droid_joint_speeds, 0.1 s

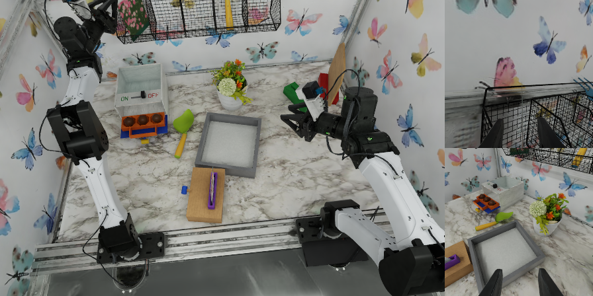R joints 1 48 44 -24 -40 -19, 263 -191 277, 66 67 -35, 71 -71 -1, 39. L joints 8 133 120 34 36 -21, 650 303 409, 83 -47 29, -52 -85 12, 37. Camera -170 22 860, 51 -3 -86, -9 -100 -3

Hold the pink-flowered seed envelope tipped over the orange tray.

[0.00, 0.00, 0.00, 0.00, 0.00, 0.00, 0.58, -0.04, 0.21, 0.43, -0.23, -0.08, 0.03, 0.62]
